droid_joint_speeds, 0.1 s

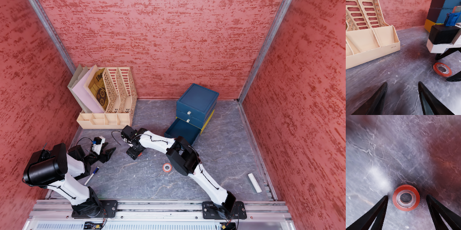R joints 55 141 117 -48 -1 0, 303 151 20, 17 26 -95, 83 -55 0, 74. L joints 26 98 14 48 52 29, 314 307 54, 79 -50 -36, -53 -85 2, 59. Camera -124 -67 881, 64 1 -77, 1 -100 0

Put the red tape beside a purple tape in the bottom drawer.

[0.01, -0.01, 0.02, -0.01, 0.00, 0.01, 0.14, 0.00, 0.00, 0.00, 0.00, 0.00, 0.00, 0.31]
